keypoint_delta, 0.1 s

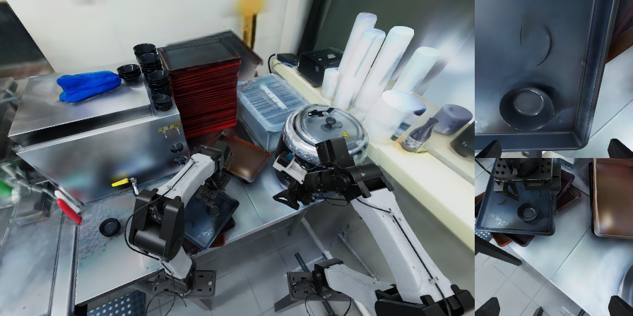R 147 536 339, -61 72 32, 47 1 88, 86. L -72 696 403, 0 100 7, 50 -6 86, 87. Camera 829, 1 76 65, 100 -2 0

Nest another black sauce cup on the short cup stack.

R500500500498500496502500504 L493496484504507484496492478
